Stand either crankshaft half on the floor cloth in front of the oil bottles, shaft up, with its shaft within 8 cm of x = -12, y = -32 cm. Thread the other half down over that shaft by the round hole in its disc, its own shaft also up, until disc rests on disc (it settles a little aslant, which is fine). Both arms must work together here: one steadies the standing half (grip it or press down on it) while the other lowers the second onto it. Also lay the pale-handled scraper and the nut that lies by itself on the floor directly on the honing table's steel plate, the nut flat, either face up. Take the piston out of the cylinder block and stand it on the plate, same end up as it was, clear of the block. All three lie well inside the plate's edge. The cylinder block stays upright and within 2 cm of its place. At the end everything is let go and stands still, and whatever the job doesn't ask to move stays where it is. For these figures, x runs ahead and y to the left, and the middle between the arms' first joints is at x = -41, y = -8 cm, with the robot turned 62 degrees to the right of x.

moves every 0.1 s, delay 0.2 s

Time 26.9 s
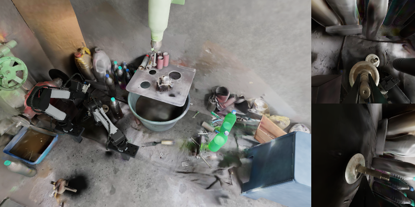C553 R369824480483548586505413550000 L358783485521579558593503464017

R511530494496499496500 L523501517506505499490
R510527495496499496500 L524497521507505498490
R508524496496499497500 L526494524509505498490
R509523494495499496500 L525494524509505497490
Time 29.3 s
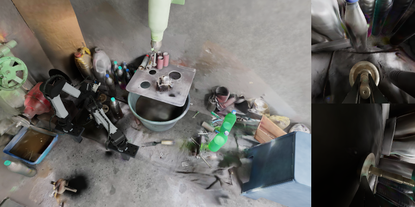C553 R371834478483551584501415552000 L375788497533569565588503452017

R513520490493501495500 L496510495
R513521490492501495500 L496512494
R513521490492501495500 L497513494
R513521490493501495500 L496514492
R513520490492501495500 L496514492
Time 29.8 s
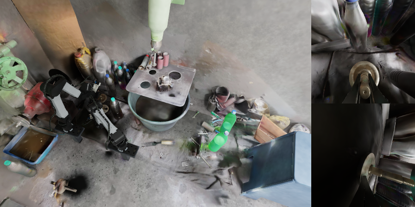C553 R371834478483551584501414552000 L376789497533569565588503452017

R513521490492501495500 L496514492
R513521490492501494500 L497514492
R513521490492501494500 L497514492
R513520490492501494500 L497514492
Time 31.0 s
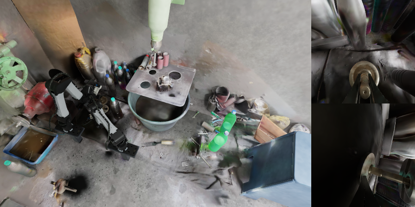C553 R371834478483551584501414552000 L376796496533569564587503451017

R513521490492501495500 L494515491
R513521490492501494500 L494515491
R513521490492501494500 L494515490
R513521490492501494500 L493515490
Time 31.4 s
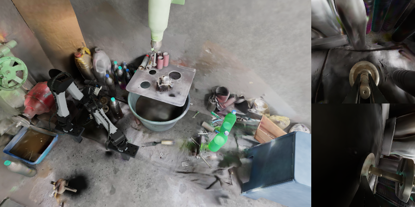C553 R371834478483551584501414552000 L376798496533569565587503451017

R513520490493501495500 L494514490
R513520490493501495500 L494514490
R513521490492501494500 L493515490
R513521490492501494500 L493514489
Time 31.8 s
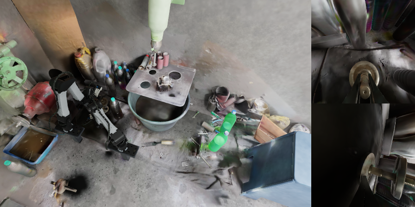C553 R371834478483551584501414552000 L376801495533568565587503451017

R513521490492501494500 L493515488
R513520490493501495500 L493515488
R513520490493501495500 L493515488
R512519490493501495500 L493516488498500502490
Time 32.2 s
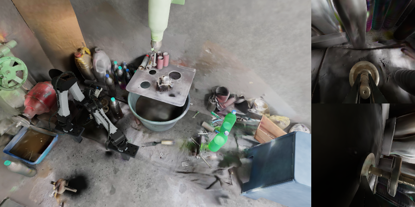C553 R371834478483551584501414552000 L376803495534568565587503451017

R512519490493501495500 L493516488
R512519490493501495500 L493515487498500502490
R512519490493501495500 L492516487498499502490
R513519490493501495500 L492516487498500502490
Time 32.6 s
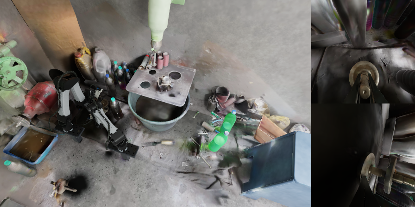C553 R371834478483551584501414552000 L376806495534568565587504451017

R512519490493501495500 L492516487498500502490
R512519490493501495500 L492516486497500502490
R512519490493501495500 L492517485497500502490
R512519490493501495500 L492518484497500503490
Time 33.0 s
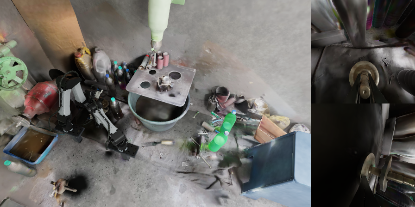C553 R371834478483551584501414552000 L376807495534567566587504452017

R512519490493501495500 L492519484496500503490
R512519490493501495500 L491519484496500503490
R512519490493501495500 L491519484496500503490
R512519490493501495500 L491520483496500503490
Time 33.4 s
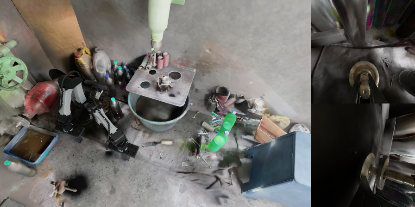C553 R371834478483551584501414552000 L376810495534566567587504452017

R512519490493501495500 L491520483495500503490
R512519490493501495500 L491520483495500503490
R512519490493501495500 L491518483495500503490
R512519490493501495500 L492516483494500503490
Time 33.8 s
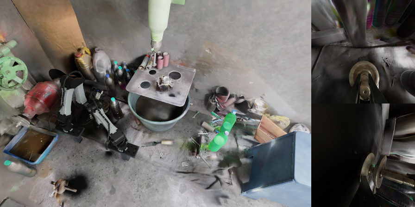C553 R371834478482551584501414552000 L375811495534566567587504452017

R512519490493501495500 L491515483494500503490
R512519490493501495500 L492514483494500504490
R512519490493501495500 L492514483494500504490
R512519490493501495500 L492514483494500504490
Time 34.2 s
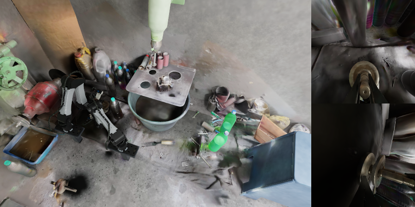C553 R371834478482551584501414552000 L375812495534566567587504452017

R512519490493501495500 L491514483494500504490
R512519490493501495500 L491514483494500504490
R512519490493500495500 L492520486494500504490
R512519490493501495500 L494526488493500504490
R512519490493501495500 L492529484491500505490
R512519490493501495500 L490528480489500506490
R512519490493501495500 L487531474487500507506
R512519490493501495500 L485536470485500508500
